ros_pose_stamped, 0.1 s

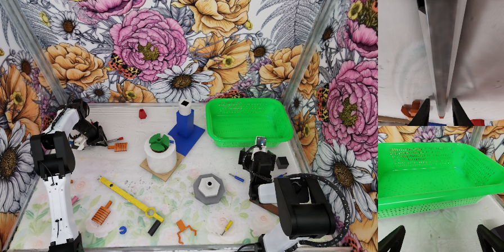R 385 -339 86, 91 -22 -35, -22 -97 6, 92. L 498 327 15, 11 -34 -93, 95 32 0, 29. Camera -145 -50 876, 65 -1 -76, -2 -100 0
right_pose: {position: {x: 0.3849, y: -0.3392, z: 0.0860}, orientation: {x: 0.818, y: -0.073, z: 0.564, w: 0.086}}
right_gripper: {position: 0.0924}
left_pose: {position: {x: 0.4977, y: 0.3274, z: 0.0149}, orientation: {x: 0.572, y: 0.799, z: -0.108, w: 0.149}}
left_gripper: {position: 0.0287}

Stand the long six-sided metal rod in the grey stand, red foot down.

right_pose: {position: {x: 0.3849, y: -0.3392, z: 0.0862}, orientation: {x: 0.818, y: -0.073, z: 0.564, w: 0.086}}
left_pose: {position: {x: 0.4981, y: 0.3277, z: 0.0147}, orientation: {x: 0.572, y: 0.799, z: -0.107, w: 0.149}}
left_gripper: {position: 0.0260}
